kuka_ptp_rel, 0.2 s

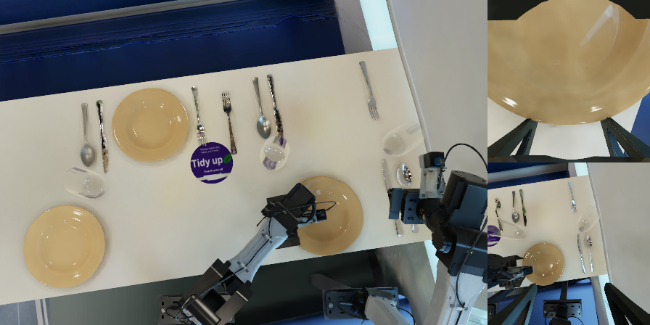R joints -14 77 99 -84 -5 -11, 274 -278 306, 46 -2 -89, -2 -100 0, 92. L joints -45 105 65 -43 7 37, 229 -25 22, 0 -17 -99, -99 -13 3, 92. Camera 188 97 1196, 18 -1 -98, -3 -100 0

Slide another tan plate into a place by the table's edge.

L: PTP_REL {A1 -0.49, A2 0.41, A3 0.56, A4 0.11, A5 -0.33, A6 -0.72}
L: GRIP(92.2)
